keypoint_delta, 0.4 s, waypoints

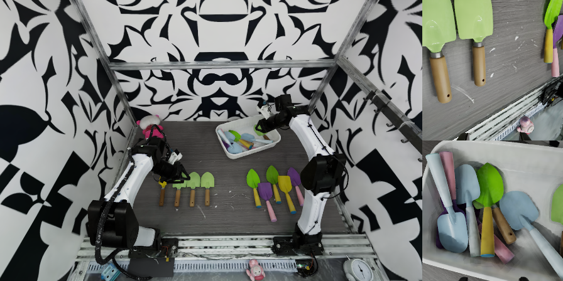R 249 669 624, -37 81 45, 85 10 51, 38. L -117 713 355, 63 77 -1, 77 -63 1, 38. Camera 884, 0 78 63, 100 0 0

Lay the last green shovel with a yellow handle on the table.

R494507502493498491499503497 L500500500504497500497503500
